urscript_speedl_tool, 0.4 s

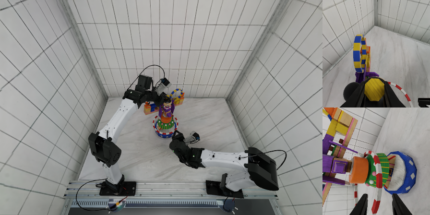R 103 723 399, -9 35 93, 40 87 -29, 33. L 36 540 537, 76 50 42, 48 0 -88, 22. Camera 893, 0 76 65, 100 0 0

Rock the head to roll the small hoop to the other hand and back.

speedl(in_tool([0.037, -0.011, -0.003, -0.03, -0.04, -0.20]), a=5) # right
rq_move(162) # right
speedl(in_tool([0.002, 0.001, 0.000, -0.01, 0.01, 0.01]), a=5) # left
rq_move(150) # left
